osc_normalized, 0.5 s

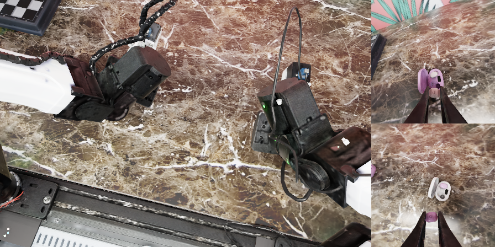R 215 -159 85, 58 17 -80, 11 -99 -13, 19. L 288 111 66, 78 3 -62, -13 -97 -21, 19. Camera -94 -70 700, 40 10 -91, 23 -97 0

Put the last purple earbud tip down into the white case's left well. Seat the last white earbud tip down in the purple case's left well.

[0.038, -0.065, -0.063, -0.038, -0.234, -0.486, 0.68, 0.000, 0.000, 0.000, -0.003, 0.002, 0.004, 0.67]
